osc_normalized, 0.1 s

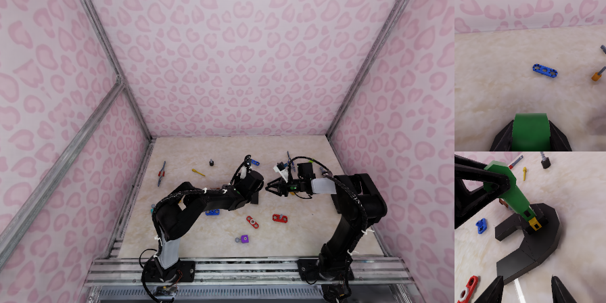R 340 -131 63, 20 89 -41, 76 -40 -51, 46. L 380 -21 111, 87 -14 -47, -14 -99 2, 28. Camera -133 67 872, 66 0 -75, -1 -100 -1

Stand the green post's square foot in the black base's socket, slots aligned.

[0.000, 0.000, 0.000, 0.000, 0.000, 0.000, 0.03, -0.001, 0.000, -0.016, 0.004, 0.001, -0.003, 1.00]
